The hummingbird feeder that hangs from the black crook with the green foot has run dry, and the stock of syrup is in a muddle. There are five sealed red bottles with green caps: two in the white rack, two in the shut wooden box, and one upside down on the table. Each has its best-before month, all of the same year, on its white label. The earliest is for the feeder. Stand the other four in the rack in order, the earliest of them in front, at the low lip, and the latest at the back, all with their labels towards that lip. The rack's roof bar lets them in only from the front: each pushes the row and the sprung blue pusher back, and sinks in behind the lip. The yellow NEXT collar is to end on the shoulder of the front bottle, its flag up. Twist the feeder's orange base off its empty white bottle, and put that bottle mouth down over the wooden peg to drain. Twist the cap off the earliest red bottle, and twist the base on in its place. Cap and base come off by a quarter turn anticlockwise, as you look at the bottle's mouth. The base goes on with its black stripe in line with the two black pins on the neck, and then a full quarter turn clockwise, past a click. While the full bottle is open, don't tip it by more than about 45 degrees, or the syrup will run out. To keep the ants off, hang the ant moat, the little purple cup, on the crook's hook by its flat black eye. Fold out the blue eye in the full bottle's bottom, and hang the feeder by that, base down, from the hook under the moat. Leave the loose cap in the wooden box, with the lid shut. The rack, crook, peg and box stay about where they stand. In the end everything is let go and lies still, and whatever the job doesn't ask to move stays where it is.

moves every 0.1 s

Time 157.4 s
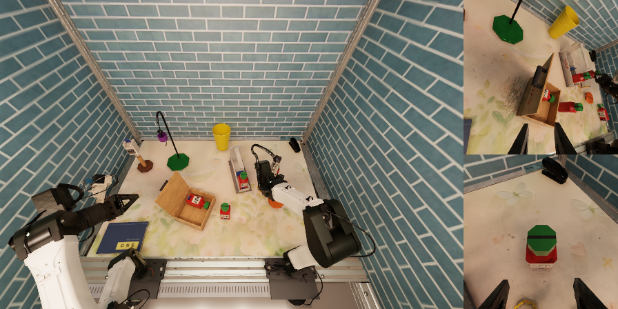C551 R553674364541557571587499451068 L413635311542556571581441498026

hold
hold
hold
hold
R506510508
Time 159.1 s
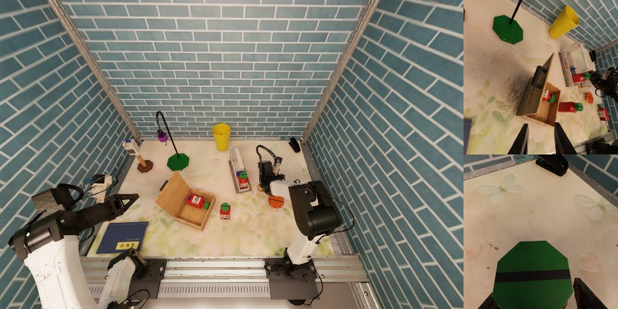C551 R559687373544557569585498447068 L413635311542556571581441498026

R502503512502498501500
R502502511502498501500
R500500509502498501500
R500499507502497501500
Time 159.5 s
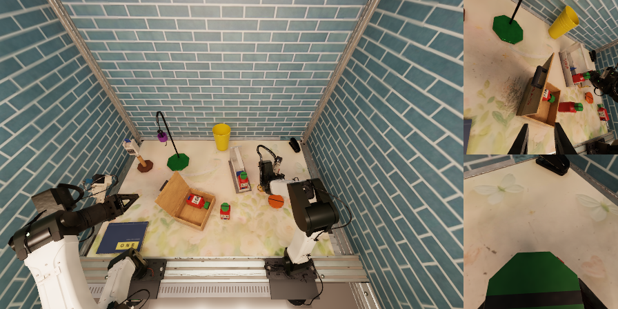C551 R560689374544557569585498447068 L413635311542556571581441498026

R499497506502497502500
R500498505502498502500
R500498504
R500498504
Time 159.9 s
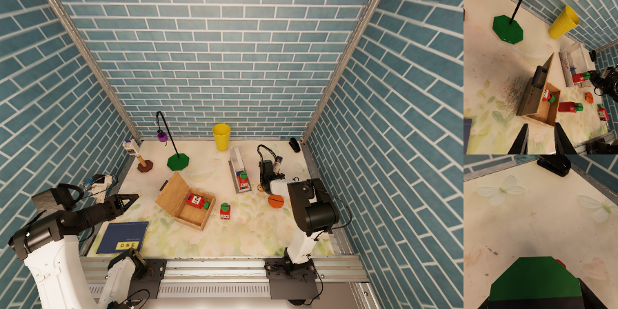C551 R560689375543557570585500448068 L413635311542556571581441498026

R500498503
R499499502
hold
hold
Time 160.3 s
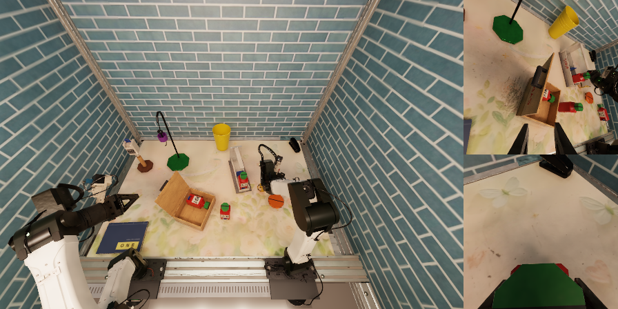C551 R560688376542557571586501449068 L413635311542556571581441498026

R500500500500500499468
R500500499500500499468
R500500499500500499483
R501501499500500500491
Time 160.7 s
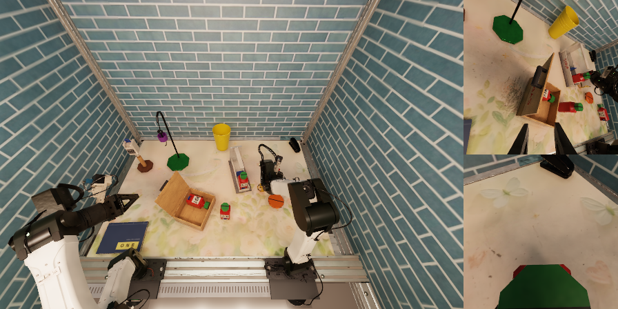C551 R560688376542556571586501449046 L413635311542556571581441498026

R501501499500500500491
R501501499500500500491
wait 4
R498484498499499500490
R495468497498499500490
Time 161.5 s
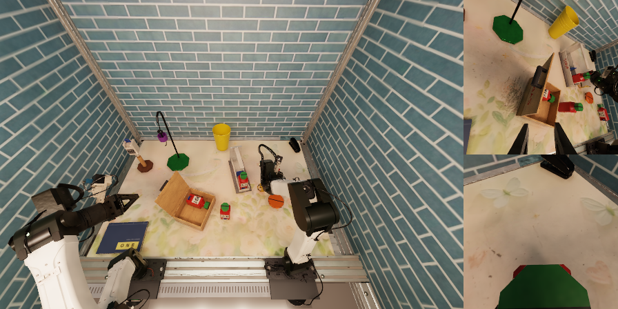C551 R560688376542557571586500449046 L413635311542556571581441498026

R491462485497495499490
R488457476498493500490
R487462474499492500490
R482465462498489500490
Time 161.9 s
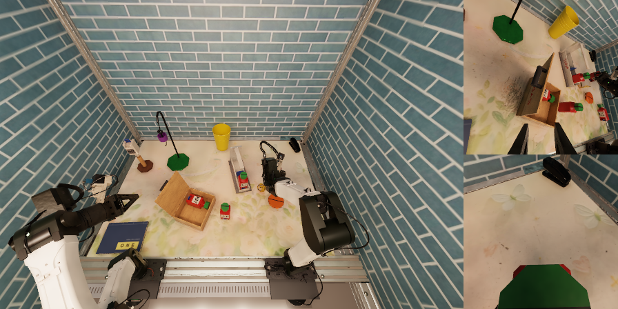C551 R558677369538558572589500454046 L413635311542556571581441498026

R480467454496487499490
R477469452497485499490
R475469458499485500490
R476476462499486500490
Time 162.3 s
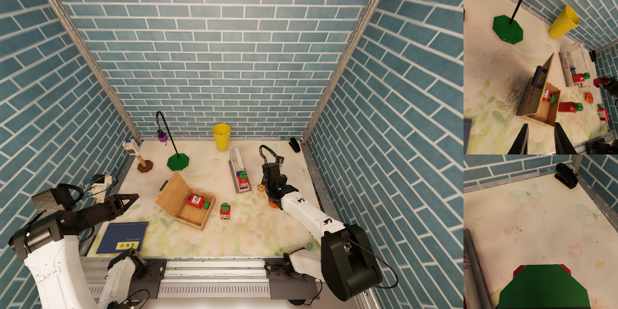C551 R551666356527558577594500467046 L413635311542556571581441498026

R473485463497484499490
R470489462498483499490
R470490465499483500490
R466495470501483501490
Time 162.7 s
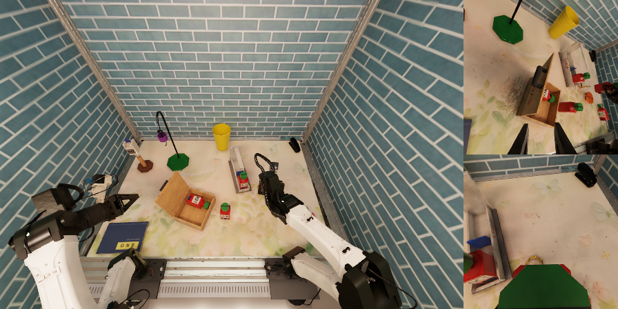C551 R543663346515558580598499482046 L413635311542556571581441498026

R463499476503482502490
R465502481503484502490
R465507488504485503490
R465508496505486504490
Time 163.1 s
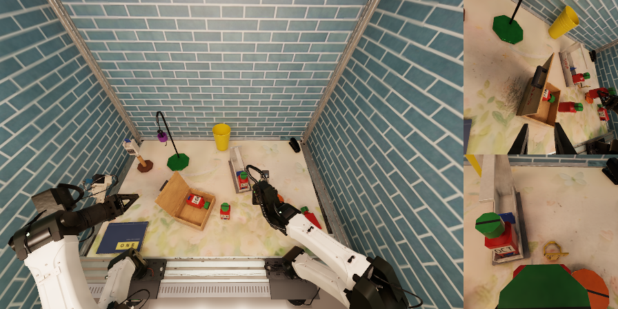C551 R532668338500559580600499501046 L413635311542556571581441498026

R464509499506486505490
R469505502506489505490
R474503504506491505490
R478500507506493505490
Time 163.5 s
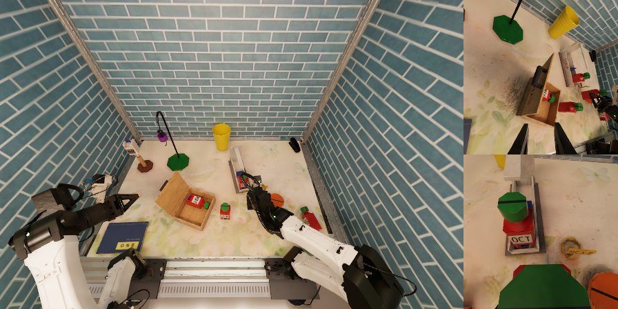C551 R525675337491559580599499512046 L413635311542556571581441498026

R481501507505494504490
R482500506505495504490
R484498505505495504490
R485496505505496504490
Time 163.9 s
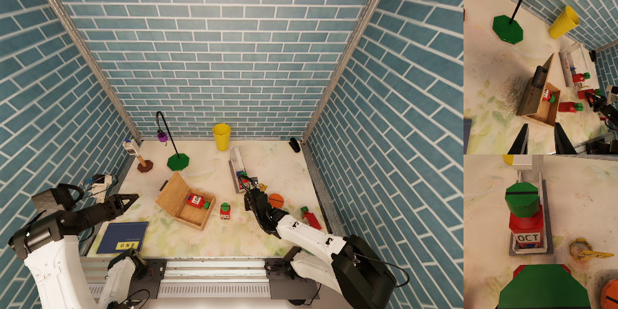C551 R522679337488559580599499516046 L413635311542556571581441498026

R486495505504496504490
R486496504504496503490
R487497503503496503490
R488497502503497503490
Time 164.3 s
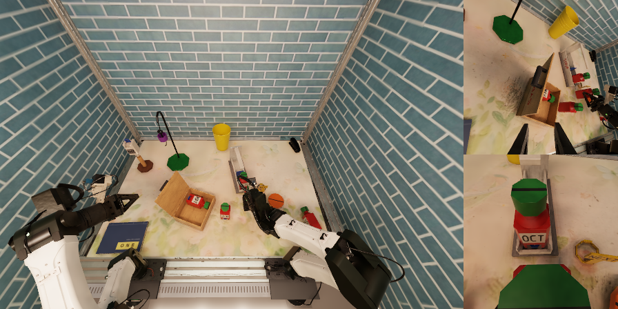C551 R520681338486559580598499518046 L413635311542556571581441498026

R490495502503498503490
R491492503503498503490
R492491503503498503490
R493491502503498503490
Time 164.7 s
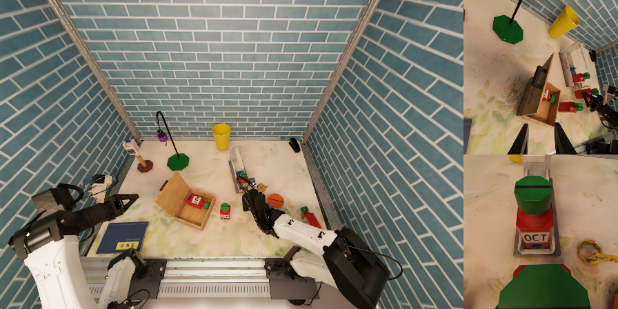C551 R520681338485558580598500519046 L413635311542556571581441498026

R493491502503499503490
R494492502503499503490
R496493502502499502490
R498495502
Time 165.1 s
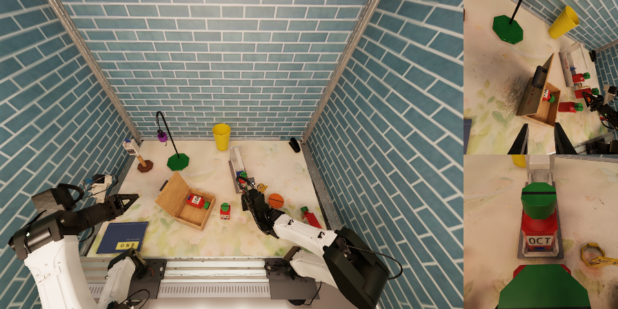C551 R518680338483557580598501520046 L413635311542556571581441498026

R499496501
R499496501
R499496501
R499496501
R499497501
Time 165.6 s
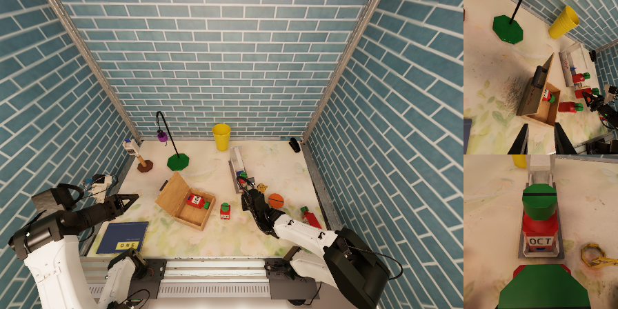C551 R518680338483557581598501520046 L413635311542556571581441498026

R500497501
R499498501
R499498501
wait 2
R499499510500501500490
R499500518499502499490
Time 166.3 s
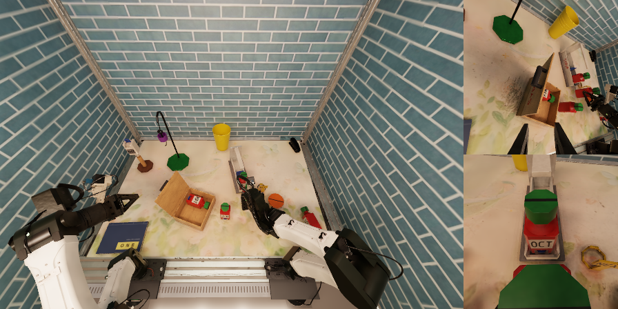C551 R518679339482556581598502520046 L413635311542556571581441498026

R497501523498502498490
R498503524498501498490
R497504522
R498506520
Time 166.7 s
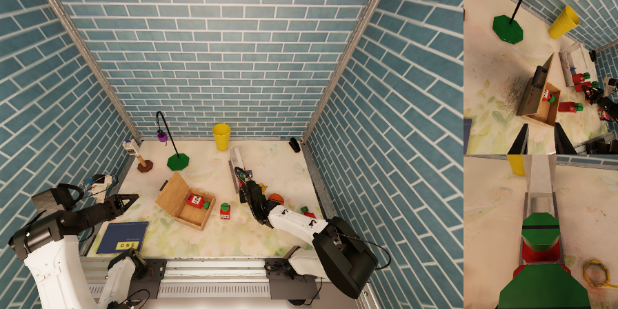C551 R516678347484557581598501519046 L413635311542556571581441498026

R497506520
R497505520
R496503522
R496502523
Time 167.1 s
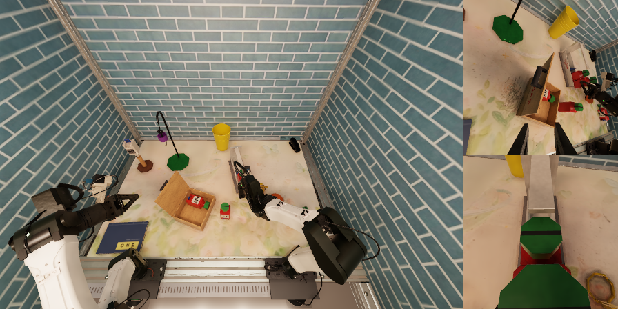C551 R515679353484558580598500519046 L413635311542556571581441498026

R496502523
R496503522
R498504515
R499504509
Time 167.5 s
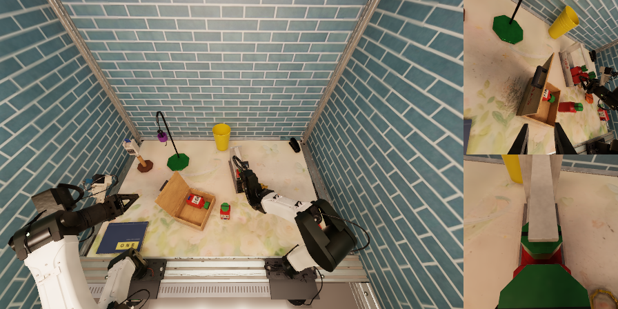C551 R513678358484558580598500519046 L413635311542556571581441498026

R499509503
R498513502
R498513502
R500514502
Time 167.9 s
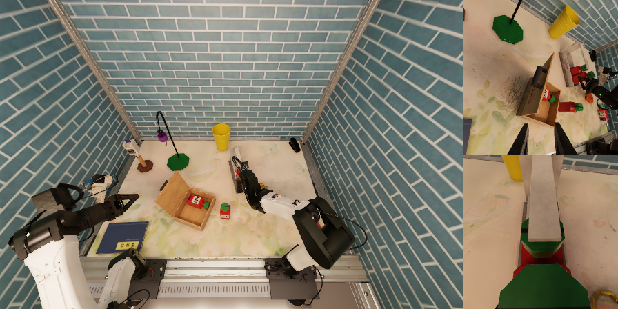C551 R513680359484558580598500519046 L413635311542556571581441498026

R501514501
R501516500
R502518499
R502519499
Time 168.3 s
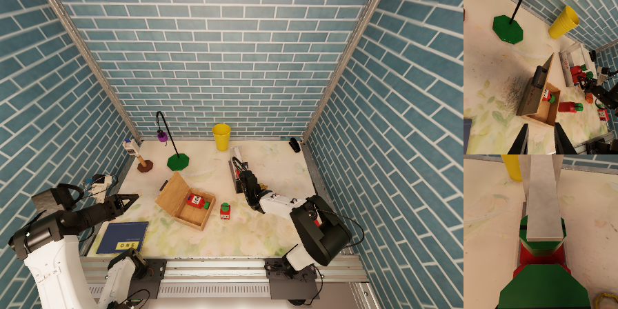C551 R513681359485557580598500519046 L413635311542556571581441498026

R502520498
R502518498
R502515498
R502513497
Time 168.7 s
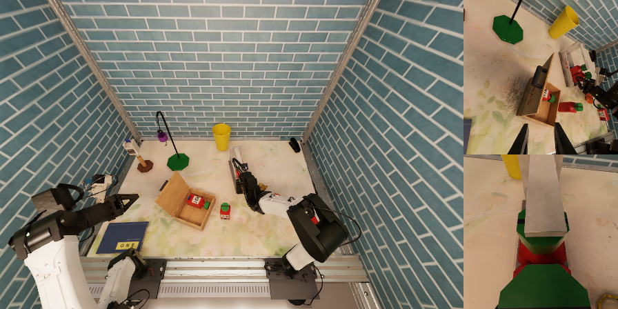C551 R513683359485557581598500519046 L413635311542556571581441498026

R502512497
R502512497
R502512497
R502511498
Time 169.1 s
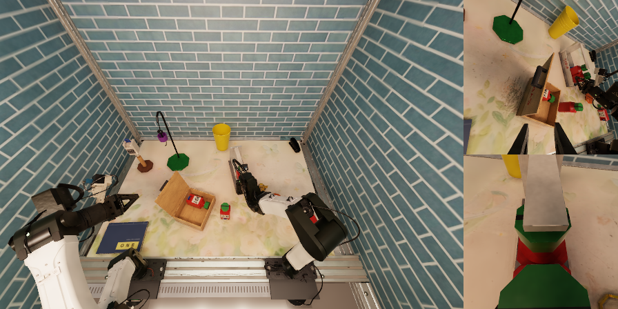C551 R513684359484557581598500519046 L413635311542556571581441498026

R502508498
R501504499
R500503498
R500503498
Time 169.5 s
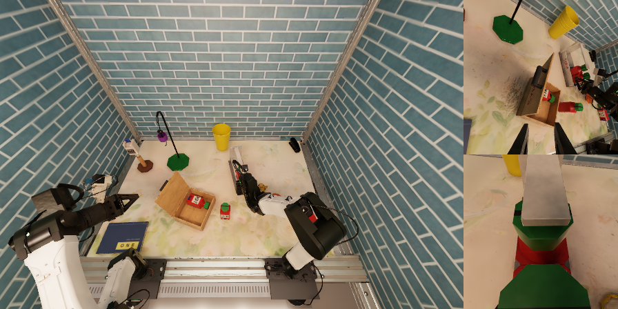C551 R513685359484557581598500519046 L413635311542556571581441498026

R500503498
R501503499
R501503499
R501503499
R501503499
R501503499
R501503499
R501503498
R501503499
R501503499
R501502499
R500502498
R500502499
R501502499
R501502499
R501502499499500499519
R500502499499499499519
R501502499499500499514
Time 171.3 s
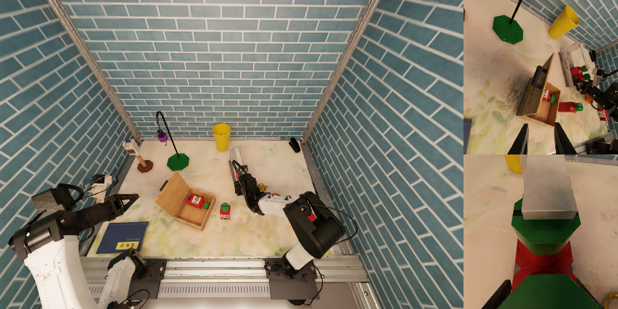C551 R513687359484558580598501520064 L413635311542556571581441498026

R501498500
R500496500
R501496501
R501495501
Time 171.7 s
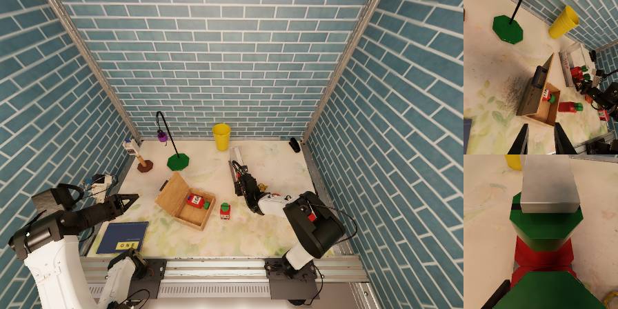C551 R513687358484559579598500520064 L413635311542556571581441498026

R501495502
R501495502
R501495502
R500495502
R500495501
R500495501
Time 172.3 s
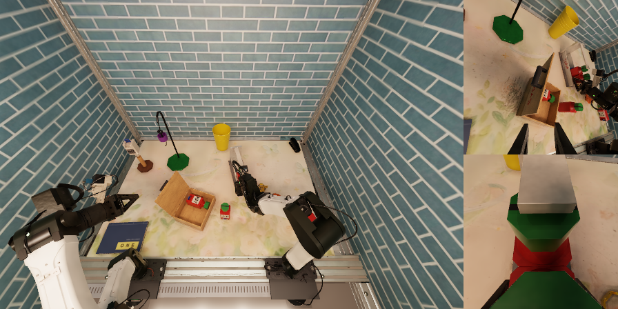C551 R513687358485559580598500519064 L413635311542556571581441498026

R500496501
R499498501
hold
hold
R504495487499500499500
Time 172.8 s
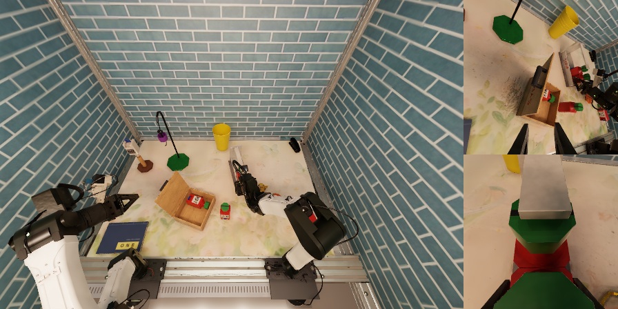C551 R514686358485558580598500519064 L413635311542556571581441498026

R508489474498500498500
R512486463497501497500
R514485454495501497500
R516488450493501496500
